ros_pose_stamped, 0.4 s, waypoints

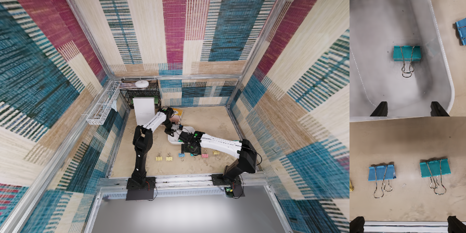R 172 -54 117, 6 7 -100, -9 -99 -7, 87. L 342 60 108, -19 -35 -92, -94 32 8, 45. Camera -111 51 901, 63 -1 -78, -4 -100 -2
right_pose: {position: {x: 0.1722, y: -0.0536, z: 0.1171}, orientation: {x: -0.998, y: 0.044, z: -0.027, w: 0.035}}
right_gripper: {position: 0.0872}
left_pose: {position: {x: 0.3416, y: 0.0600, z: 0.1079}, orientation: {x: 0.577, y: -0.791, z: 0.088, w: 0.185}}
left_gripper: {position: 0.0450}

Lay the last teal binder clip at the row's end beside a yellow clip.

right_pose: {position: {x: 0.1880, y: -0.1804, z: 0.1272}, orientation: {x: -0.995, y: -0.024, z: -0.098, w: -0.001}}
right_gripper: {position: 0.0878}
left_pose: {position: {x: 0.3335, y: 0.0290, z: 0.0589}, orientation: {x: 0.565, y: -0.790, z: 0.123, w: 0.206}}
left_gripper: {position: 0.0459}
